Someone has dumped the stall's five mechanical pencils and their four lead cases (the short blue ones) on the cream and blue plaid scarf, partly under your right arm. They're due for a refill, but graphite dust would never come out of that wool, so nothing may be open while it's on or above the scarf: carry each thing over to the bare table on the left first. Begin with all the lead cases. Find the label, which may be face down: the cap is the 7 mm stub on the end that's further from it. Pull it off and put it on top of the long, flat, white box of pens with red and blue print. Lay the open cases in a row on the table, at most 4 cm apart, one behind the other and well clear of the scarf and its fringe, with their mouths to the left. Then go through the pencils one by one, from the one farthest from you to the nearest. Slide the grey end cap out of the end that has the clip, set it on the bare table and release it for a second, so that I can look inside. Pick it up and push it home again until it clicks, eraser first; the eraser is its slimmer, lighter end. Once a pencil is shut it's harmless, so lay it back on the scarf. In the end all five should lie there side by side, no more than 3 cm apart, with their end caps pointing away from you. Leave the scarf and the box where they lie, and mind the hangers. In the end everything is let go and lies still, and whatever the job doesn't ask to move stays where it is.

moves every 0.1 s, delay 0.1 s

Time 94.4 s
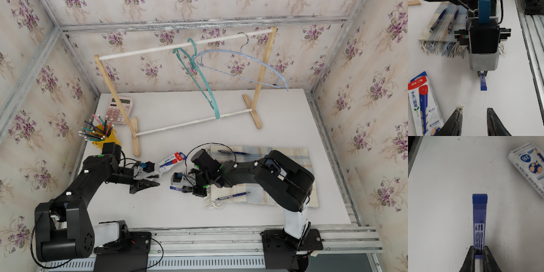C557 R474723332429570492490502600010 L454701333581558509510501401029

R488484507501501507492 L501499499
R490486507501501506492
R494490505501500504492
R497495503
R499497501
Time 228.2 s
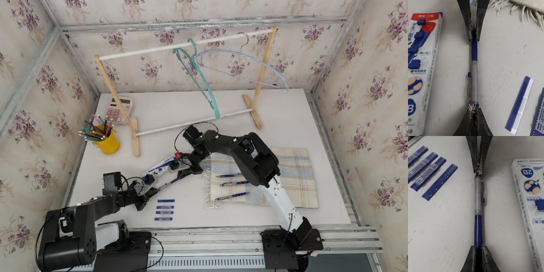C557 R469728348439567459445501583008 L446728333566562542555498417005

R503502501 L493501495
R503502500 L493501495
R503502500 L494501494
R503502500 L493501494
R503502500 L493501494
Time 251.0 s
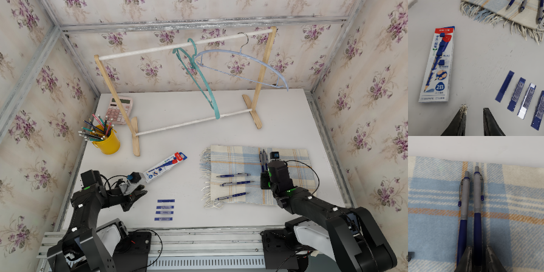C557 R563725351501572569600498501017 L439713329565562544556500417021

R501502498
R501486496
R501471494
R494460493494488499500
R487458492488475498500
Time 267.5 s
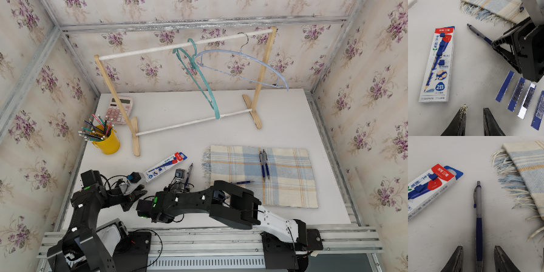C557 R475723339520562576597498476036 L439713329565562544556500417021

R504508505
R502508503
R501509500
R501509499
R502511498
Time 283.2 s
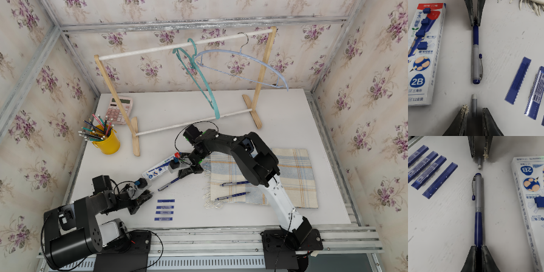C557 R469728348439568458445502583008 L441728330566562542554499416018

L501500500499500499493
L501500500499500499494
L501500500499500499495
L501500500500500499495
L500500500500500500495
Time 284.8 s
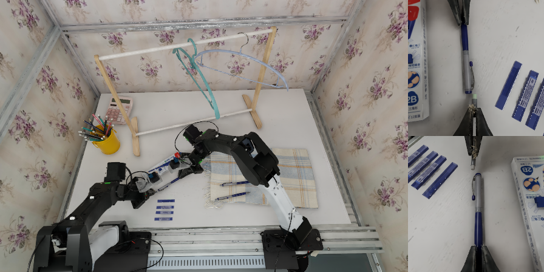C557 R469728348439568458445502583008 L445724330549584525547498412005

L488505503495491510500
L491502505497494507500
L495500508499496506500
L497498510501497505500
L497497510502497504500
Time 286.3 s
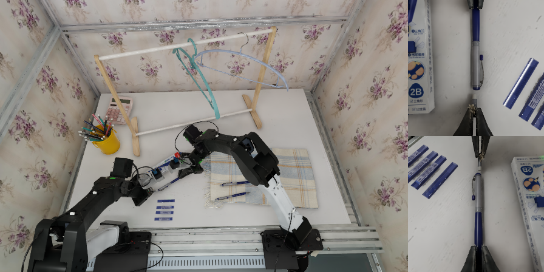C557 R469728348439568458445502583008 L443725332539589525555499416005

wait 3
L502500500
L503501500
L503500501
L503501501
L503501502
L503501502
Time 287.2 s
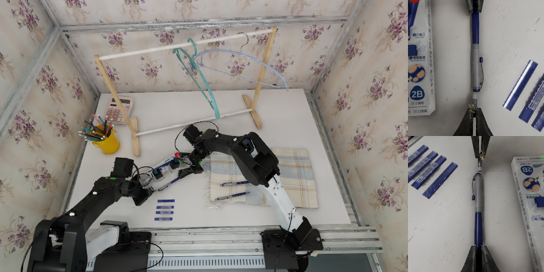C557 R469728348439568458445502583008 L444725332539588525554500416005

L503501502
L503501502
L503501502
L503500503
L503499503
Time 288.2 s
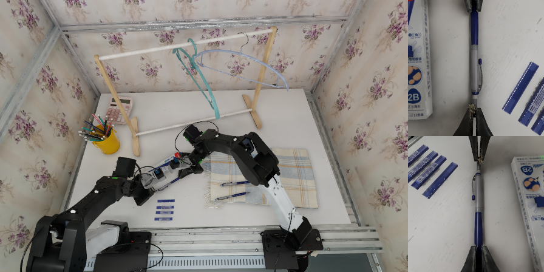C557 R469728348439568458445502583008 L444726332538589524555499416005

L501498502
L501498503
L501498502
L501498502
L501498502
L501498502
L501498502
L501498502
L501498502
L501498502
L501498502
L501498502
L501498502
L502498502
L501498502
L501499502
L501499502
L499499500
L496499498
L494500496
L492500495
L491501494
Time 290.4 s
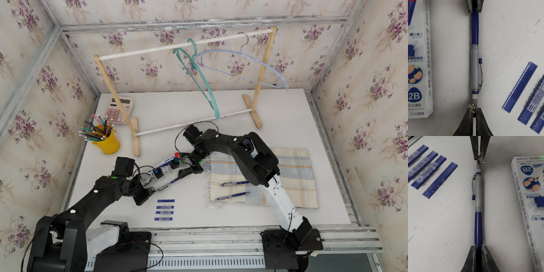C557 R469728348440568458445502583008 L444725333540588525555499417005

L491504490
L491510483495501503500
L493513480492501504500
L494514479491500504500
L494515479491500504500
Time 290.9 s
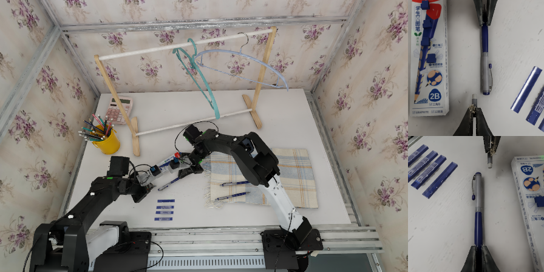C557 R469728348440568458445502583008 L443722336542585531554504416005

L495515480491500504500
L496515481491500504500
L498514483491499504500
L498514484492499504500
L498514486492499504500
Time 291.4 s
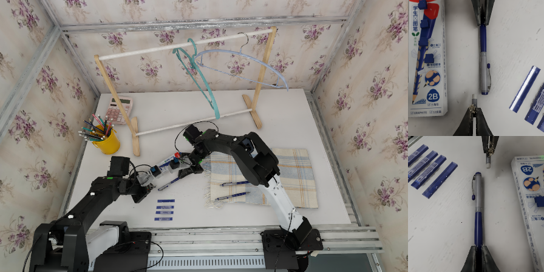C557 R469728348440568458445502583008 L444722335543585530553503415005

L497514488492498504500
L496514488492497504500
L495513489493497505500
L494511489494497505500
L493512489494497505500
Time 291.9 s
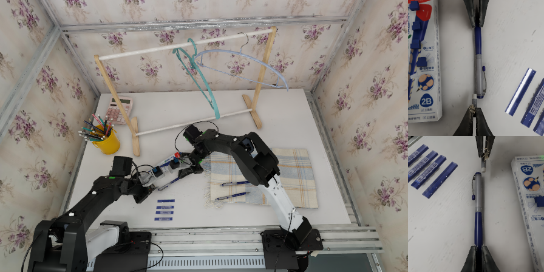C557 R469728348440568458445502583008 L445723334543586528552501415005

L492512489494497505500
L492512489494497505500
L493511489494498504500
L495510489494498503500
L497509490495499502500
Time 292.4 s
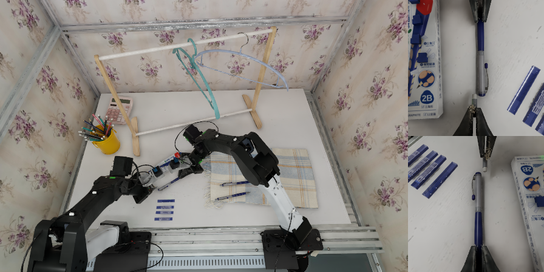C557 R469728348440568458445502583008 L443724334540588527554501416005

L498506492496500501500
L499504495
L500501498
hold
hold
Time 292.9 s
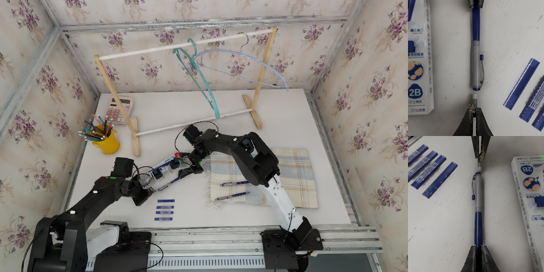C557 R469728348440568458445502583008 L443726332538589524555499416005

hold
L501498500
L501497500
L501497500
L501497501
L501497502
L501497503
L501497503
L501497503
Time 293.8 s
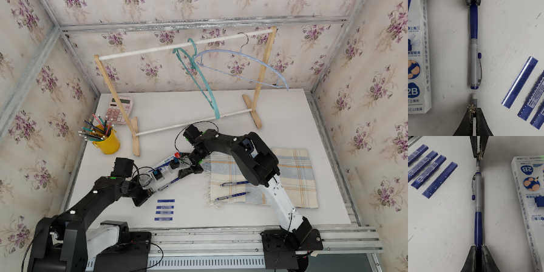C557 R469728348440568458445502583008 L443726331538589523554498416005

L501497503
L501497502
L501497502
L501498502
L501498502
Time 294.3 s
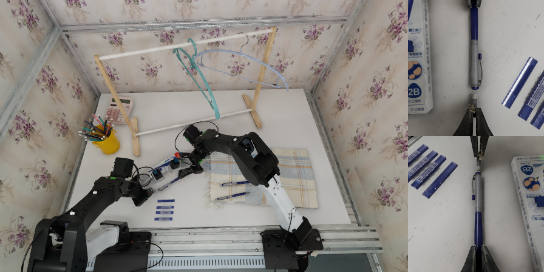C557 R469728348440568458445502583008 L443725331539589524554499416005

L501499502
L501499502
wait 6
L501500501
L502500502
L503500503
L503500503
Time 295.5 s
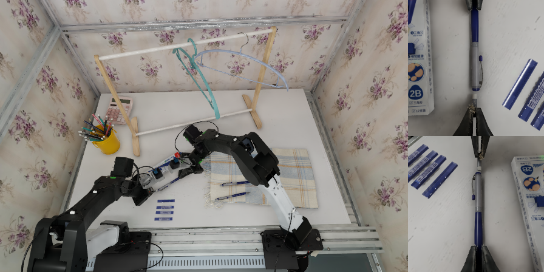C557 R469728348440568458445502583008 L444725332539589524554499416005

L503500503
L502500503
L503499503
L501499503
L501499503
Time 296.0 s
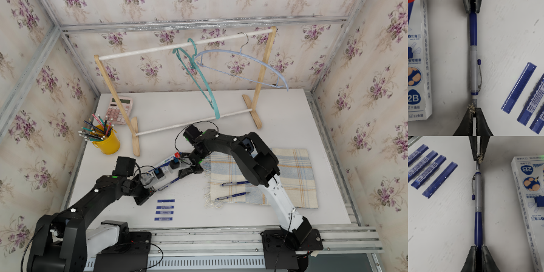C557 R469728348440568458445502583008 L444725332539589523554498416005

L500499503
L500499503
L500498503
L500499503
L500499503
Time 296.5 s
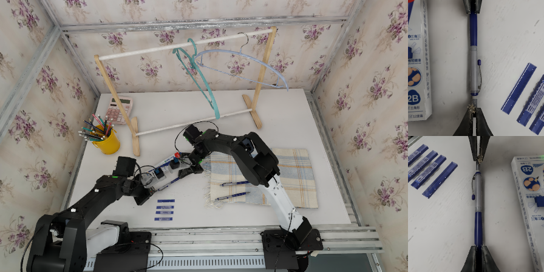C557 R469728348440568458445502583008 L445725332539589523554498416005

L500499503
L500499502
L500499502
L500499502
L500499502
L500499502
L500499502
L500499502
L500499502
L500499502
L500499502
L500499502
hold
L500499502
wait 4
L500503499502500498500
L500506496503499495500
L501510494504500493500
L501511491505500491500
L501511491503501494500
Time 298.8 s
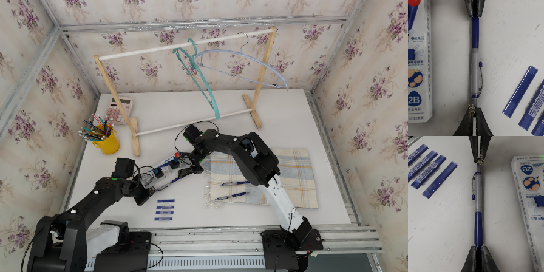C557 R469728348440568459445502584008 L445726333543586527556498417005

L501511490503502494500
L501511490503502494500
L501511489503502492500
L500511489504502492500
L501510490503502493500
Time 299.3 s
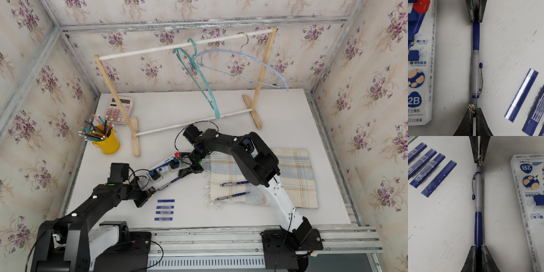C557 R470728349440569459445502584008 L445727333551579533556498417005

L502509491502502495500
L502508492501502497500
L502507493501502497500
R499499498 L503506494502502497500
R499499498 L503505496502502496500
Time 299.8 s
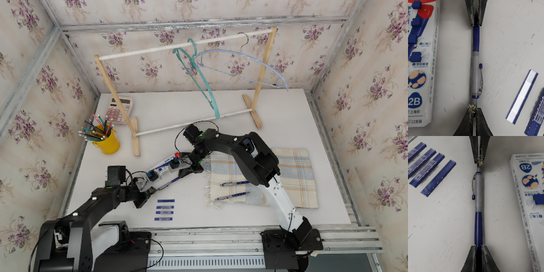C557 R470728349440569459445502584008 L445727333554576536556499417005

R499499498 L503504496502502497500
R498499497 L502505495501502497500
R498500496 L502505494
R498499496 L502504494
R498499496 L502504493
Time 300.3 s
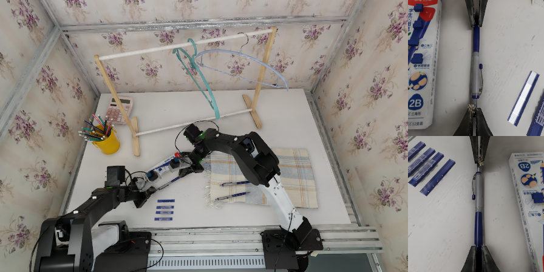C557 R470728349440569460446502584008 L445727334555575536555499417005

R498499496 L502504493
R498499496 L502504493
R498499496 L502504494
R498499496 L502504494
R498499496 L502503494
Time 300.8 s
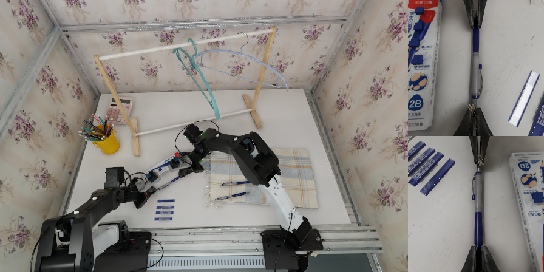C557 R470728349440569460446502584008 L445727334557573538555501416005

R498499496 L502503493
R498499496 L501503493
R498499496 L500503493496500502500
R498499496 L500503492495500503500
R498499496 L499502491494499505500
R498499496 L498502491493499506500
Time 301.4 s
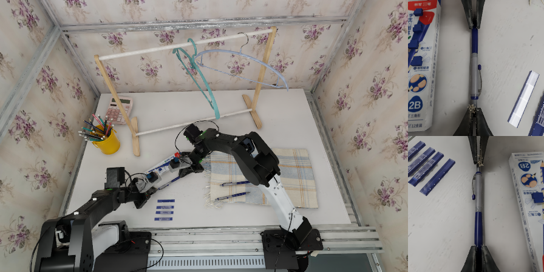C557 R470728349440569460446502584008 L445727334556574538554503416005

R498499496 L498502491492499504500
R498499496 L498503492492498502500
R498499496 L499503493493498500500
R498499496 L500504494495498499500
R498499496 L500504494496498497500
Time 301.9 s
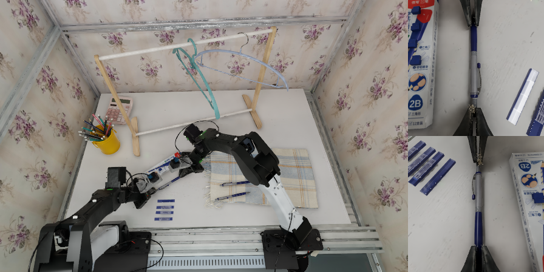C557 R470728349440569460445501584008 L445727333554576537554503416005

R498499496 L501504494497499496500
R498499496 L502505494498499495500
R498499496 L503505495499500494500
R498499496 L503504494499500495500
R498499496 L502504494498500496500
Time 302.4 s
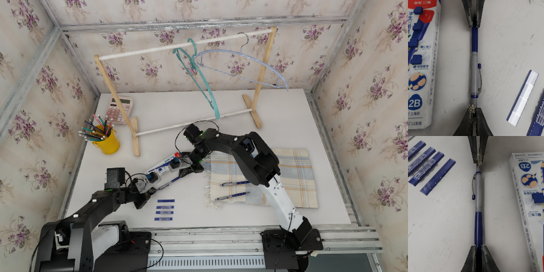C557 R470728349440569460445501584008 L445727334556573538555501416005

R498499496 L502504494
R498499496 L502504494
R498499496 L502504494
R498499496 L501503494
R498499496 L501503494
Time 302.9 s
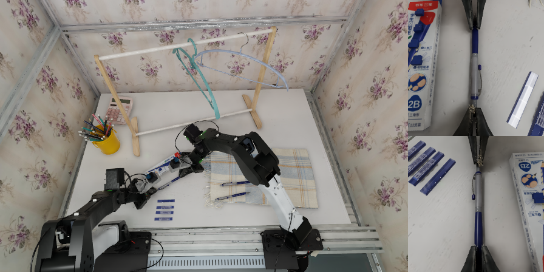C557 R470728349440569460445501584008 L446727334557572539555501417005

R498499496 L501503494
R498499496 L501503494
R498499496 L501503495
R498499496 L501503495
R498499496 L501502495
R498499496 L501502496
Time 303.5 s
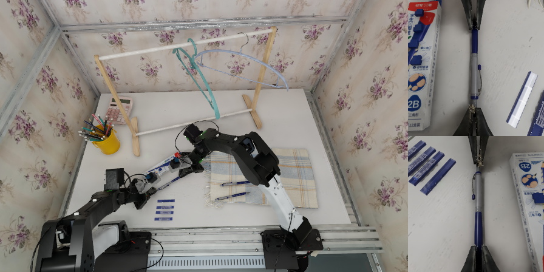C557 R470728349440569460445501584008 L446727333558572539555501416005

R497499496 L500502496
R497499496 L500502496
R498499496 L500502496
R497499497 L500502497
R498499497 L500502497
R497499497 L500502497
R497499497 L500502497
R497499497 L499502497
R497499497 L499502498
R497499497 L499502498
R497499497 L499502498
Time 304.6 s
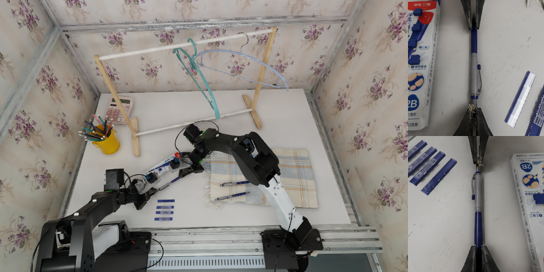C557 R470728349440569459445501583008 L446727333558572538555500416005

R497499497 L499502498
R497499498 L499501498498500503500
R497499498 L498501497497500505500
R497499498 L497500497495500507500
R497499498 L497500498494500508500
R497499499 L497501498495499507500
R497499499 L497501499497499505500
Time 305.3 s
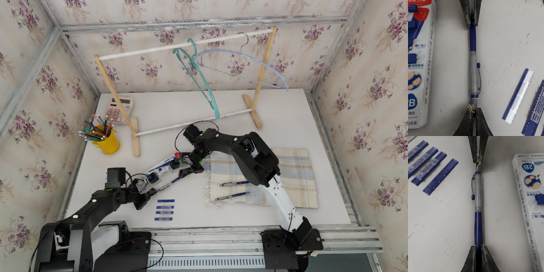C557 R470728349441569459444501583008 L446727332555576535554500416005

R497499499 L498501500499498501500
R497499499 L498502500500499499500
R497499499 L499502501501499498500
R497499499 L500502501502499497500
R497499499 L501501502503500496500
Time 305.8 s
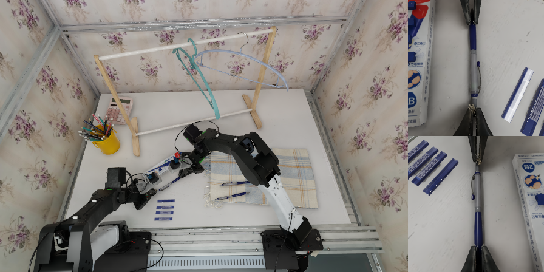C557 R470728349441569459444501583008 L445727332555576536555500416005

R497499499 L502501503504500495500
R497499499 L502500504504500497500
R497499499 L502499504504501498500
R497499499 L501499504504501499500
R497499499 L501499504504501500500
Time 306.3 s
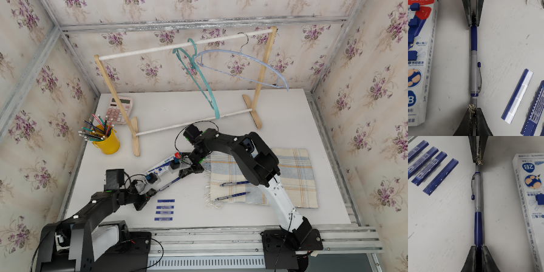C557 R470728349441569459444501583008 L446727332557573537556499417005

R497499499 L501499504503501500500
R497499499 L501499504503501500500
R497499499 L501499504503501500500
R497499499 L501499504503501500500
R497499499 L499498503503501500500
R497499499 L498497503503501500500
R497499499 L497496502503501500500
R497499499 L497495500
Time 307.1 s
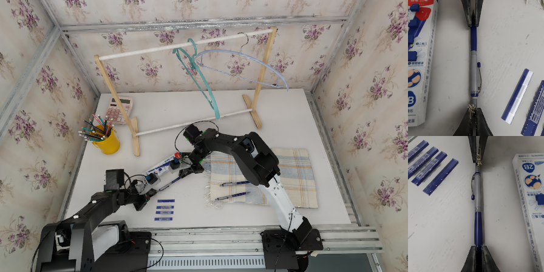C557 R470728349441569459444501583008 L445727332558573537555499417005

R497499499 L496496499500501502500
R497499499 L494496497498501505500
R497499499 L492494501499501508500
R497499499 L488493506500500511500
R497499499 L488492510501500513500
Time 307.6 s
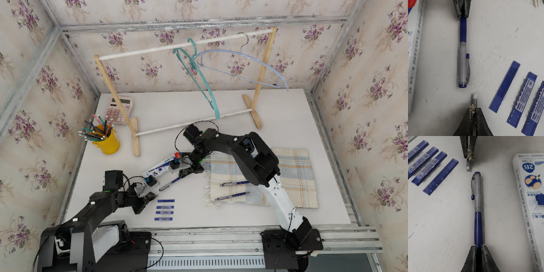C557 R470728349441569459444501583008 L445728327557577530554492416005

R497499499 L488492514501500514500
R497499499 L489492516501499514500
R497499499 L488491518501498514500
R497499499 L489491519502497514500
R497499499 L489491520502497514500
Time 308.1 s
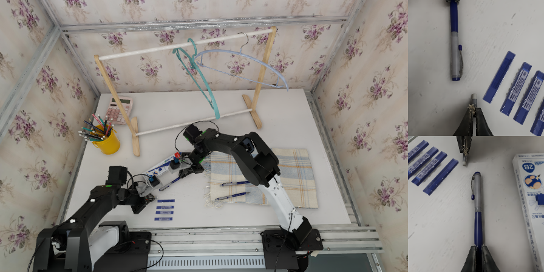C557 R470728349441569459444501583008 L444727325548585521552492415005

R497499499 L490491522504496511500
R497499499 L490492522506496508500
R497499499 L491492522507496506500
R497499499 L492492523508497505500
R497499499 L494492524508497504500
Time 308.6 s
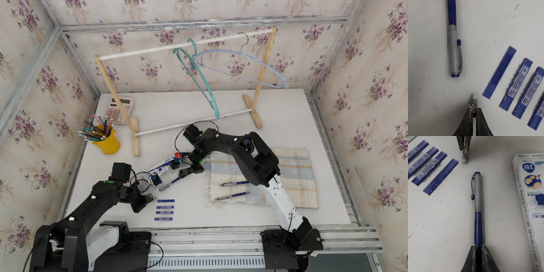C557 R470728349441569459444501583008 L443727324543589517552491415005

R497499499 L496492525509497504500
R497499499 L498492525509497504500
R497499499 L500492525510498503500
R497499499 L500492525509498502500
R497499499 L501493524509498502500
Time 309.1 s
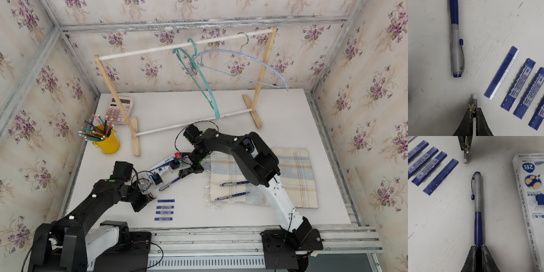C557 R470728349441569459444501583008 L443727325541590517553492416005

R497499499 L500493524509498502500
R497499499 L500493523510498501500
R497499499 L499493522509498501500
R497499499 L499493522509498501500
R497499499 L499493522509498501500
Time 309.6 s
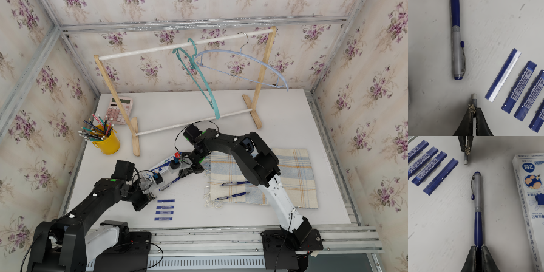C557 R470728349441569459444501583008 L444727326540590517553492416005

R497499499 L499493522509498501500
R497499499 L499493522509499501500
R497499499 L499493522510499501500
R497499499 L499493522510499501500
R497499499 L499493522510499501500
R497499499 L499493522510499501500
R497499499 L499493520509499501500
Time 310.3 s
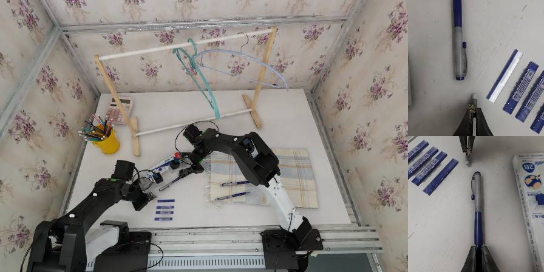C557 R470728349441570459444501583008 L443727327539590519554494416005

R497499499 L500493517507499500500
R497499499 L501493514506500499500
R497499499 L502493512505500499500
R497499499 L503493510504500498500
R497499499 L503494507503500498500
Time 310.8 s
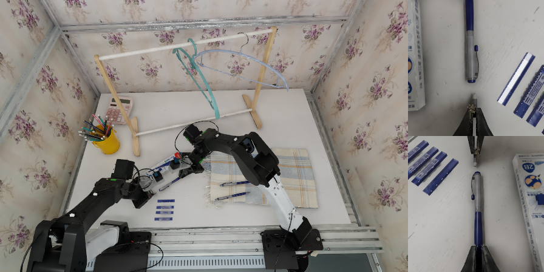C557 R470728349441570459444501583008 L443726330537590523555499416005

R497499499 L503496504
R497499499 L502498501
R497499499 L502498500
R497499499 L502498500
R497499499 L503499499
R497499499 L502499499
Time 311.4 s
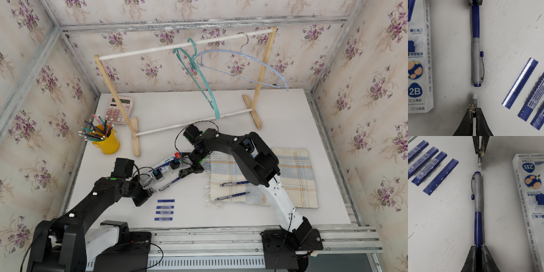C557 R470728349441570459444501583008 L443725331538589525555500416005

R497499499
R497499499
R497499499
R497499499
R497499499
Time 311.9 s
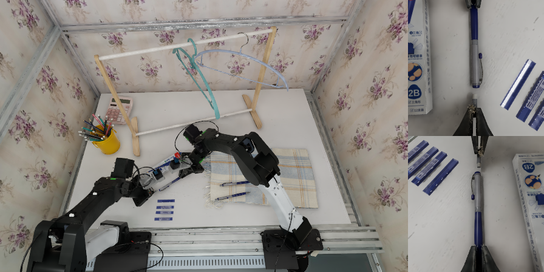C557 R470728349441570459444501583008 L444725331539589524555499416005

R497499499 L500501500
R497499499 L501501500
R497499499 L502501501
R497499499 L502502502
R497499499 L501502502
R497499499 L501501502
R497499499 L500501503
R497499499 L500501502
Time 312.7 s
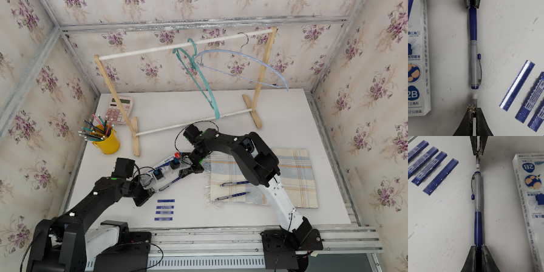C557 R470728349441570459444501583008 L444725331539589524555498416005

R497499499 L500501502
R497499499 L500501502
R497499499
R497499499
R497499499
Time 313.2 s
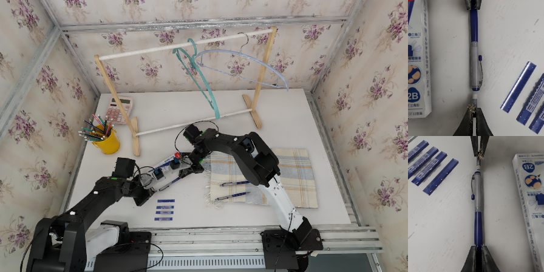C557 R470728349441570459444501583008 L444725332539589524555499416005

R497499499
R497499499
R497499499
R497499499 L500500500
R497499499 L501500501
R497499499 L502500502
R497499499 L502500503
R497499499 L501500503
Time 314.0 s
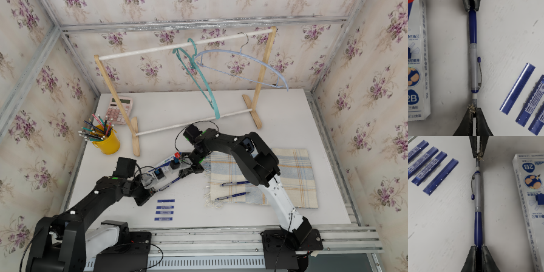C557 R470728349441570459444501583008 L445726332539589523554498416005

R497499499 L501499503
R497499499 L502499504
R497499499 L503499504
R497499499 L502499504
R497499499 L501498504
